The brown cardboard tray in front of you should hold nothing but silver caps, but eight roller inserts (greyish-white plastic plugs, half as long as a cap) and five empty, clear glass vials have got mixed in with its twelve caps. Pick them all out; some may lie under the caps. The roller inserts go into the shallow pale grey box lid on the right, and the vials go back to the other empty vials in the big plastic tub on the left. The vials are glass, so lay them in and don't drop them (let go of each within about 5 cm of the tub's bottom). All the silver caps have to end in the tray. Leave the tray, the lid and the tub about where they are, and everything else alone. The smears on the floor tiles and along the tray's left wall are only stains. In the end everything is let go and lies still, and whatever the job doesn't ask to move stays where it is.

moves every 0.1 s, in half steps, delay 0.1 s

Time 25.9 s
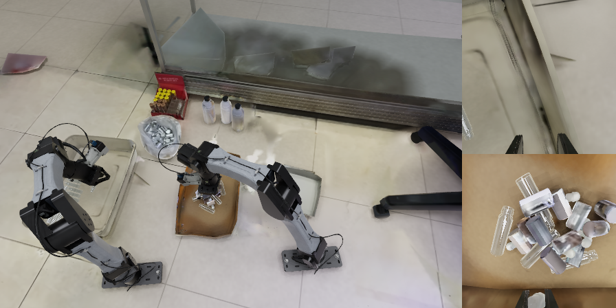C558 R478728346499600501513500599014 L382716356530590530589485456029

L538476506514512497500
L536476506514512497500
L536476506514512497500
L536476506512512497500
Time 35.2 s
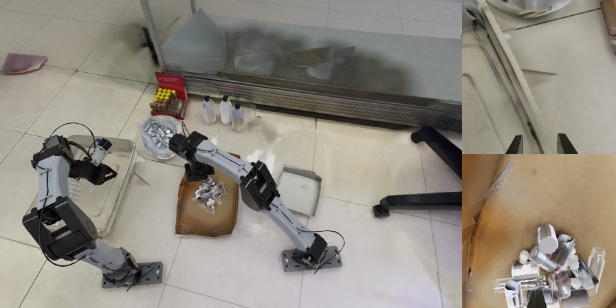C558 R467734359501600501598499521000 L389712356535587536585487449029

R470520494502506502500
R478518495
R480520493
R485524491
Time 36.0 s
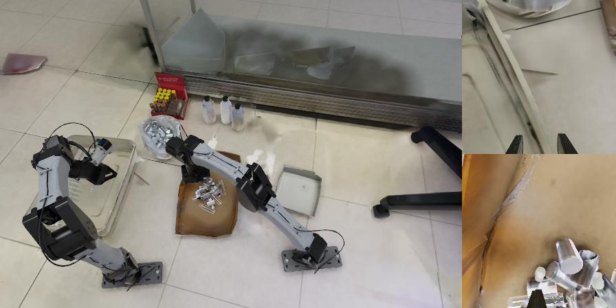C558 R462739360498600503598501518000 L389712356535587536585487449029

R495528488
R495524486
R495518488
R495518486
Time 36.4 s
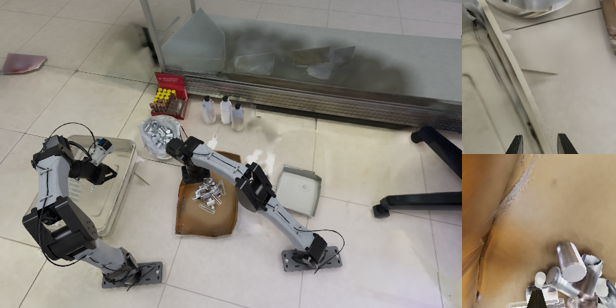C558 R462740360498600503598501518000 L389712356535587536585487449029

R495518486
R495518486
R497516490
R498512494
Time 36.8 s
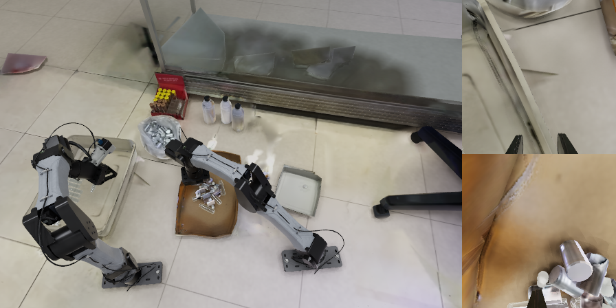C558 R462741359499600502598501518000 L389712356535587536585487449029

R502506500
hold
hold
hold
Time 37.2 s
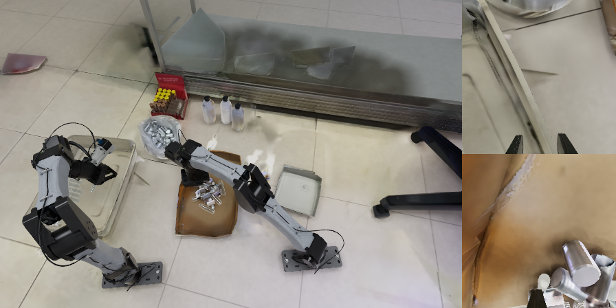C558 R462743358500600501598500518000 L389712356535587536585487449029

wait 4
R504502502498502500500
R510508505
R508512502
R506508500
R500496504
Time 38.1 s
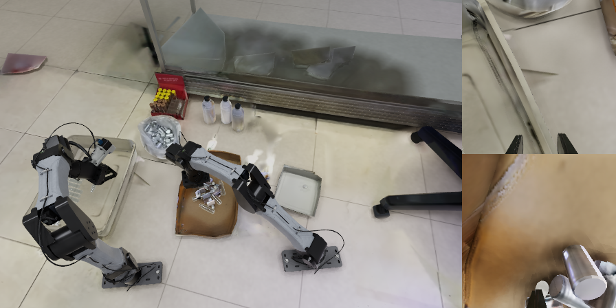C558 R462745358501600501598499518000 L389712356535587536585487449029

R498498506
R498496506
R498496506
R498500504502502502536
R500502502500502502536
R506508502500502498521
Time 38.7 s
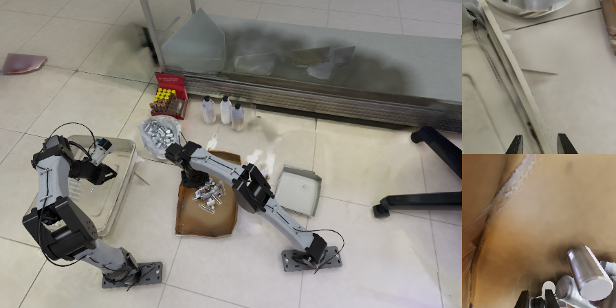C558 R461745358500600501598500518025 L389712356535587536585487449029

R510512505
R504508508502502502500
R502508508
R504502506
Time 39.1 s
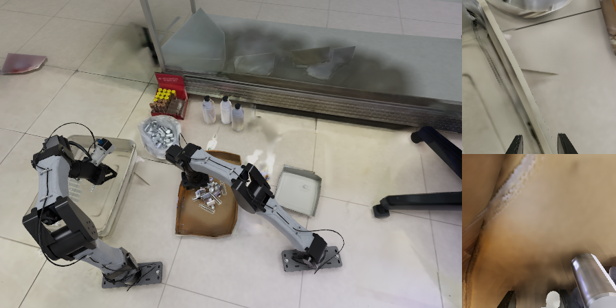C558 R461748358500600501598500518035 L389712356535587536585487449029

R506498506
R506498506
R506498506
R506498506500500500471
R506498506500500500471
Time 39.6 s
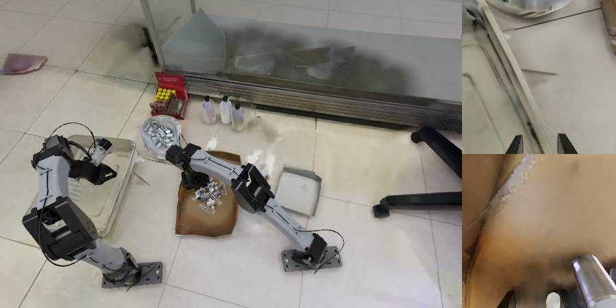C558 R461748358500600501598500518027 L389712356535587536585487449029

R504498504500500500488
R504500502
R504500502
R504500502
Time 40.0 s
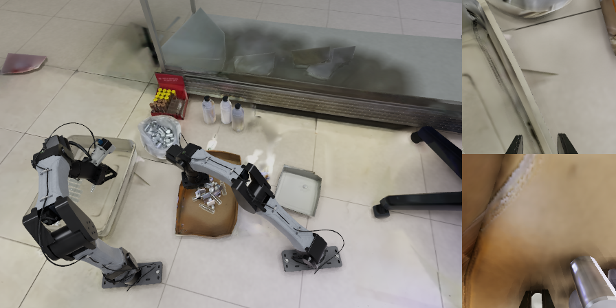C558 R461748358500600502598500518009 L389712356535587536585487449029

hold
R502498502
R502478500
R502460500
R504420502
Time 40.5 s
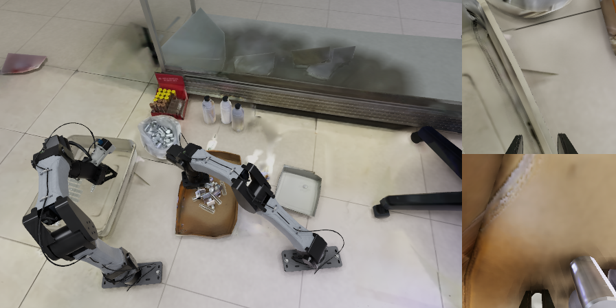C558 R461748358499600501598500518009 L389712356535587536585487449029

R496382506507498510500
R500398506509498513500
R512424501505496508500
R520432497506496506500
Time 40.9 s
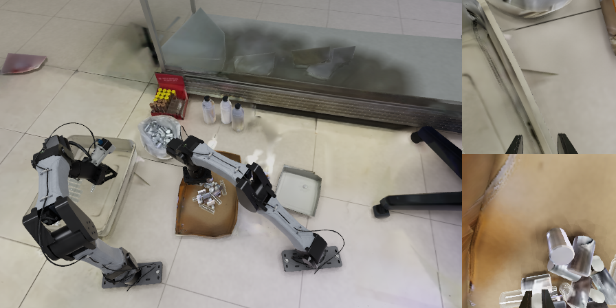C558 R465738358502600500599498517009 L389712356535587536585487449029

R522440495504496506500
R518448493504496504500
R508454496504496506500
R506458496506496506500
